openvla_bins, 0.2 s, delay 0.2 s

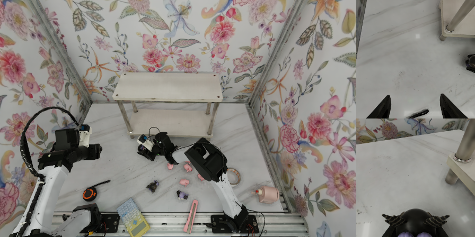R -204 172 944, -88 7 47, 29 -71 65, 40. L -392 142 787, 0 3 100, 100 -1 0, 66. Camera 876, 0 -64 -77

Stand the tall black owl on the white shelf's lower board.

128 128 128 129 128 129 97 128 128 128 128 128 128 183
